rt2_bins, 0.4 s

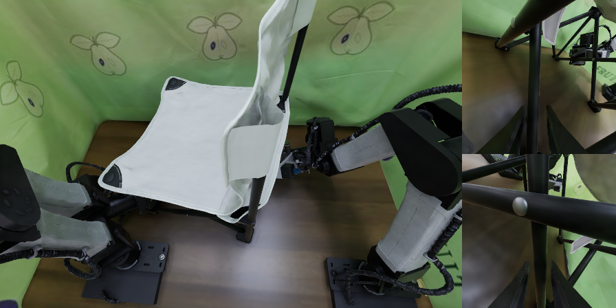R 272 -32 62, -8 97 -25, 68 24 70, 32. L 190 251 44, 62 -72 -31, -56 -68 46, 32. Camera -27 8 620, 50 8 -86, 8 -100 -4

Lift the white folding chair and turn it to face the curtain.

0 127 128 128 128 129 128 217 128 128 128 128 128 128 217
